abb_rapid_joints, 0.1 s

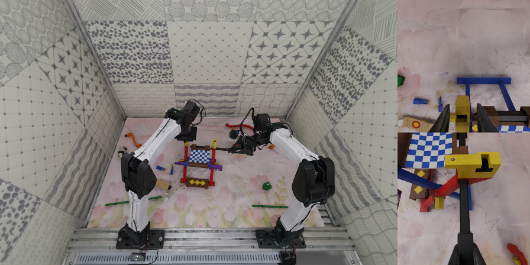R joints 11 102 86 -57 -41 -67, 359 -124 166, 8 69 -72, 99 -11 1, 16. L joints -29 115 118 -73 -9 -22, 409 111 201, 36 -4 -93, -11 -99 0, 33. Camera -118 57 881, 64 -1 -77, 0 -100 0
T_ROB_R: MoveAbsJ [10.9,101.6,85.9,-57.4,-41.3,-67.3], vmax, fine, tool0;
T_ROB_R: g_MoveTo 15.8;
T_ROB_L: MoveAbsJ [-29.3,115.1,117.7,-72.9,-8.9,-21.8], vmax, fine, tool0;
T_ROB_L: g_MoveTo 32.7;

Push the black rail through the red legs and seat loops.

T_ROB_R: g_MoveTo 0.0;
T_ROB_L: MoveAbsJ [-29.3,115.0,116.7,-72.4,-8.6,-21.2], vmax, fine, tool0;
T_ROB_L: g_MoveTo 33.7;
